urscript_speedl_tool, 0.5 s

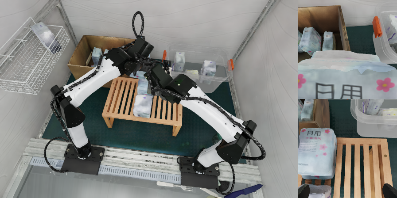R 80 584 438, 3 73 68, 100 4 -8, 91. L -28 557 567, 11 65 75, 98 4 -17, 74. Camera 879, 2 85 53, 100 -3 0

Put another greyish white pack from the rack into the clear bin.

speedl(in_tool([-0.063, -0.077, -0.058, 0.00, 0.02, -0.01]), a=5) # right
rq_move(0) # right
speedl(in_tool([0.002, 0.001, -0.001, 0.00, 0.01, -0.01]), a=5) # left
rq_move(80) # left
